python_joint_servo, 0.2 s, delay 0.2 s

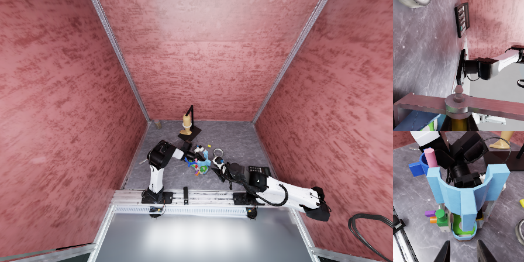R joints 69 42 34 -23 14 7, 141 -63 200, 53 67 -51, 79 -61 3, 27. L joints -29 116 48 20 76 -38, 233 -13 70, -33 -92 -18, -14 -15 98, 14. Camera -130 52 873, 64 0 -77, 1 -100 1
right.servo_j([1.202, 0.736, 0.593, -0.407, 0.249, 0.128])
right.gripper.move(0.027)
left.servo_j([-0.514, 2.022, 0.834, 0.344, 1.324, -0.660])
left.gripper.move(0.014)

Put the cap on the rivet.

right.servo_j([1.033, 0.677, 0.585, -0.450, 0.110, 0.040])
left.servo_j([-0.514, 2.022, 0.835, 0.342, 1.324, -0.660])
left.gripper.move(0.000)
